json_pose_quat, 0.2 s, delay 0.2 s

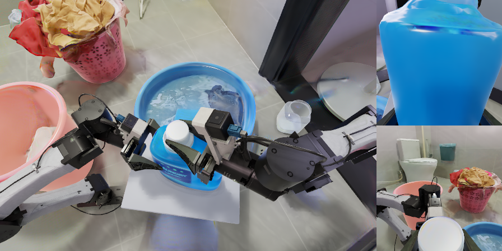R 6 34 499, 55 83 -1, 83 -55 0, 43. L 23 73 362, -43 -90 -2, -90 43 6, 76. Camera -161 19 840, 47 -1 -88, -7 -100 -2
{"right": {"position": [0.006, 0.034, 0.499], "rotation": [0.331, -0.626, -0.336, -0.621], "gripper": 0.043}, "left": {"position": [0.023, 0.073, 0.362], "rotation": [0.602, 0.397, -0.594, 0.356], "gripper": 0.076}}

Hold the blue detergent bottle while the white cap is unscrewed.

{"right": {"position": [0.006, 0.033, 0.499], "rotation": [0.410, -0.577, -0.413, -0.573], "gripper": 0.000}, "left": {"position": [0.023, 0.072, 0.358], "gripper": 0.036}}
